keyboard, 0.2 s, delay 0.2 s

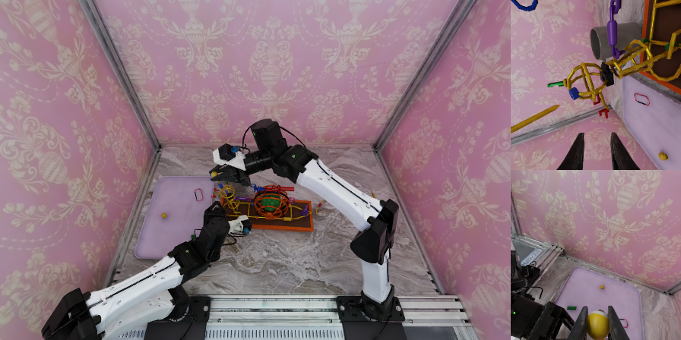R -113 512 393, -94 30 -14, -22 -25 94, 19. L -132 689 390, -4 31 95, -16 94 -31, 26. Camera 882, 0 78 63, 100 0 0

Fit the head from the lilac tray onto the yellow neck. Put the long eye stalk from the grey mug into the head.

R> f1 x19 L> x1
